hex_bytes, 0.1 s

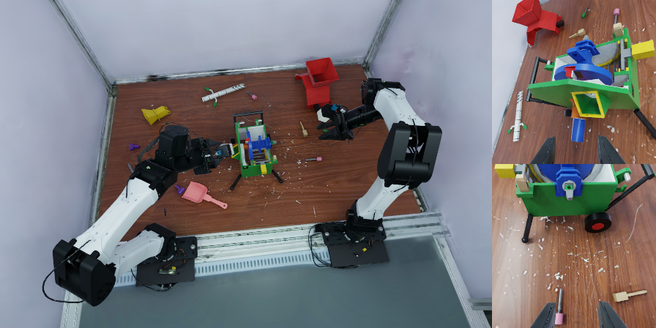R 234 779 520, -76 65 1, -4 -6 100, 32. L -95 732 426, 63 54 55, 22 55 -80, 32. Camera 936, -2 89 46, 100 2 0

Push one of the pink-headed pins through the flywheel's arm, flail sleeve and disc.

7607EF7CF7F47D9816A04800800800800800800A27
